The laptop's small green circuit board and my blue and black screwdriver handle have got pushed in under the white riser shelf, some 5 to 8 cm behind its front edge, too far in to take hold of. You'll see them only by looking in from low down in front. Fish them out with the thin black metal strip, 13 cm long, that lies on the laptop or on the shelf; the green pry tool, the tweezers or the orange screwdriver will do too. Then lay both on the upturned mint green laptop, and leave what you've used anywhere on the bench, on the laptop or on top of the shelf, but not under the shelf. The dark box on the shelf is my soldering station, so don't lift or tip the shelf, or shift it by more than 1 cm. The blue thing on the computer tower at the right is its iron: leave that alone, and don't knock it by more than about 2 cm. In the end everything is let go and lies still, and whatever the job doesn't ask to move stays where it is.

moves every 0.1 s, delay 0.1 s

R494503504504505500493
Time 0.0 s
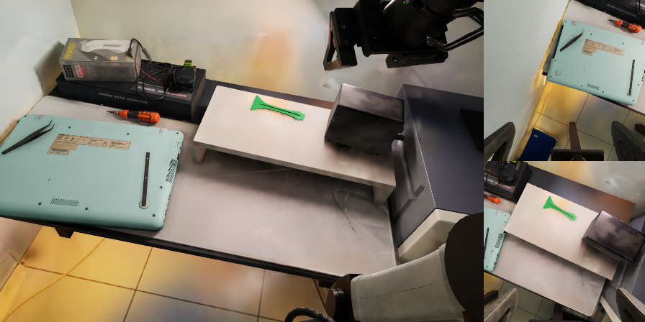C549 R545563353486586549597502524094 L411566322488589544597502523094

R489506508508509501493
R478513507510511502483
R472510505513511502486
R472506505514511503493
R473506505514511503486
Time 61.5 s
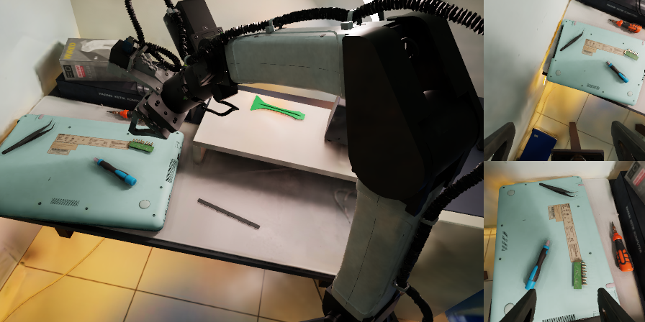C549 R463606360430570514520501598059 L411566322488589544597502523094

R500502501
R500502501
hold
hold
hold
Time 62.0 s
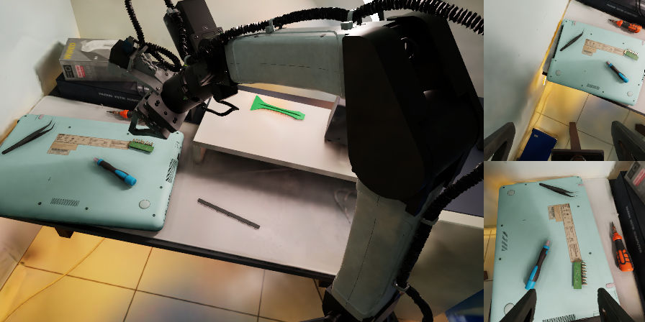C549 R463606360430570514520501598059 L411566322488589544597502523094

hold
hold
hold
hold
hold
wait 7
done
